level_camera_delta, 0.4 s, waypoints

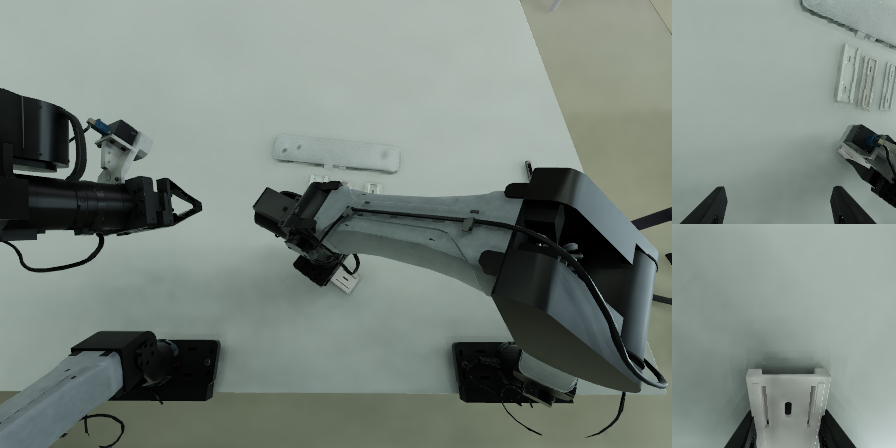R -20 551 126, 2 100 -2, 60 0 80, 40. L -253 398 180, 35 87 34, 93 -37 0, 65. Camera 564, 0 93 36, 100 0 0

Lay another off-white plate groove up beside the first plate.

R500481501500501501488 L500500500500500500501
